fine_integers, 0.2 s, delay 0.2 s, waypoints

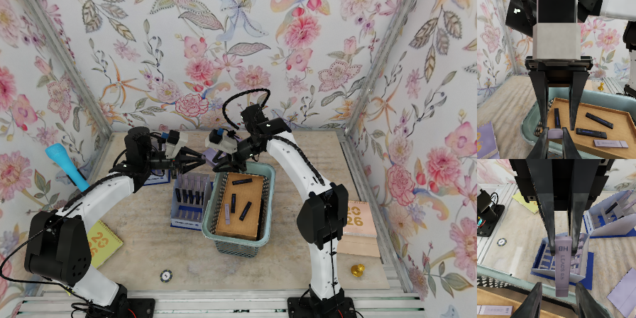R 360 12 261, -8 83 -56, 100 8 -2, 34. L 360 54 289, 9 -99 -10, -100 -9 2, 13. Camera -123 -61 884, 63 0 -78, 0 -100 -1
36032,1152,26110,-15554,-16666,-8050,3359,35984,5431,28918,13583,-12179,12149,1261

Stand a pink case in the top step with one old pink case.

36228,351,26710,-15594,-16793,-8107,3412,35985,5631,28918,13514,-12194,12183,628
